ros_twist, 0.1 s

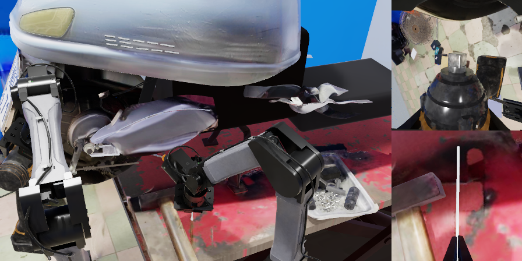R 288 -23 44, 54 3 -84, -6 -100 -7, 3. L 192 361 293, 23 50 -84, -13 -83 -54, 66. Camera -580 11 884, 83 -4 -56, -5 -100 0

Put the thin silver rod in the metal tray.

right_twist: {linear: {x: 0.000, y: 0.000, z: 0.000}, angular: {x: 0.00, y: 0.00, z: 0.00}}
right_gripper: {position: 0.000}
left_twist: {linear: {x: 0.000, y: 0.000, z: 0.000}, angular: {x: 0.00, y: 0.00, z: 0.00}}
left_gripper: {position: 0.025}
